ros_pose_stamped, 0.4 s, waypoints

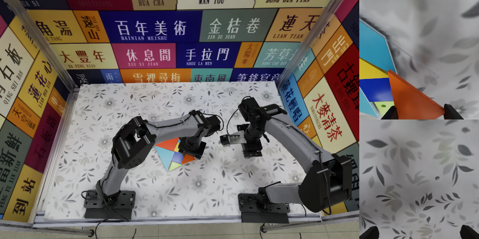R 203 -234 117, -1 0 -100, 100 9 -1, 91. L 182 -14 50, -15 4 -99, -34 -94 1, 49. Camera -141 35 906, 51 0 -86, 2 -100 1
right_pose: {position: {x: 0.2026, y: -0.2336, z: 0.1171}, orientation: {x: -0.676, y: -0.737, z: 0.004, w: 0.003}}
right_gripper: {position: 0.0915}
left_pose: {position: {x: 0.1817, y: -0.0141, z: 0.0498}, orientation: {x: -0.982, y: 0.174, z: 0.078, w: 0.008}}
left_gripper: {position: 0.0492}

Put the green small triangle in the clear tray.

right_gripper: {position: 0.0918}
left_pose: {position: {x: 0.1815, y: -0.0169, z: 0.0404}, orientation: {x: -0.983, y: 0.170, z: 0.075, w: 0.006}}
left_gripper: {position: 0.0433}
